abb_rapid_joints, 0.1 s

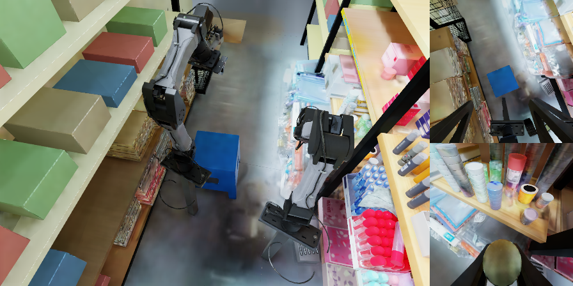R joints 17 102 48 3 48 39, 399 -235 528, 60 -59 -54, -67 -74 7, 37. L joints 13 76 100 -84 7 10, 277 273 784, 50 -1 -87, 0 -100 2, 92. Camera -384 -143 1321, 53 31 -79, 52 -85 0
T_ROB_R: MoveAbsJ [17.2,102.4,47.9,2.6,48.3,39.1], vmax, fine, tool0;
T_ROB_R: g_MoveTo 37.0;
T_ROB_L: MoveAbsJ [12.6,76.1,99.6,-83.7,7.5,10.2], vmax, fine, tool0;
T_ROB_L: g_MoveTo 92.0;

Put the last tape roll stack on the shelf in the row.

T_ROB_R: MoveAbsJ [13.5,105.6,54.5,-3.5,52.9,41.6], vmax, fine, tool0;
T_ROB_R: g_MoveTo 0.0;
